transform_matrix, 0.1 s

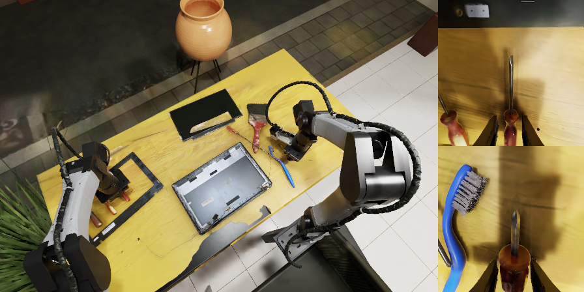R 230 -426 13, -2 -1 -100, 28 -96 0, 38. L 448 172 13, 0 3 -100, 20 -98 -3, 28. Camera 117 -23 792, 34 -22 -91, -54 -84 0
right matrix: 0.960 0.278 -0.022 0.230 0.278 -0.961 -0.008 -0.426 -0.023 0.002 -1.000 0.013; gripper: 0.038
left matrix: 0.979 0.203 -0.005 0.448 0.203 -0.979 0.027 0.172 0.001 -0.027 -1.000 0.013; gripper: 0.028

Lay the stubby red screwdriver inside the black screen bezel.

right matrix: 0.960 0.278 -0.022 0.230 0.278 -0.961 -0.007 -0.426 -0.024 0.001 -1.000 0.013; gripper: 0.036
left gripper: 0.029
